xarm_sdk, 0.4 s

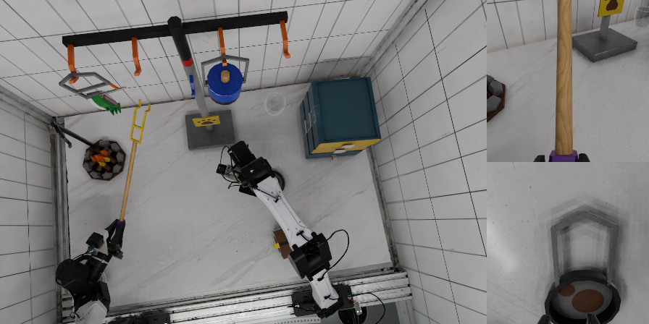R 419 -128 97, 4 -1 -100, 91 -42 5, 25. L 336 305 135, 83 -49 -27, -50 -86 2, 20. Camera 283 -74 1164, 19 -3 -98, -14 -99 0
right.set_servo_cartesian([419.3, -128.0, 97.1, 177.4, -0.3, 65.4])
right.set_gripper_position(226)
left.set_servo_cartesian([336.3, 304.6, 134.9, 175.9, -74.4, -26.2])
left.set_gripper_position(180)

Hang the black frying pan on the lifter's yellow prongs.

right.set_servo_cartesian([411.7, -129.1, 88.8, 180.5, 0.5, 66.0])
right.set_gripper_position(229)
left.set_servo_cartesian([336.3, 304.8, 134.7, 175.6, -74.3, -25.9])
left.set_gripper_position(82)
